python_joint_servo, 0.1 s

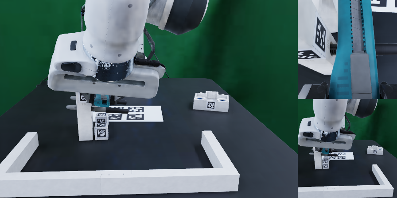R joints 31 43 -39 -104 11 102 28, 506 -68 109, -61 -16 -78, -8 99 -14, 32. Camera 1059 -27 279, -95 9 -30, 10 100 1
arm.servo_j([0.543, 0.748, -0.678, -1.816, 0.193, 1.780, 0.492])
arm.gripper.move(0.032)

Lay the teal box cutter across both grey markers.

arm.servo_j([0.539, 0.762, -0.673, -1.825, 0.197, 1.786, 0.486])
arm.gripper.move(0.026)
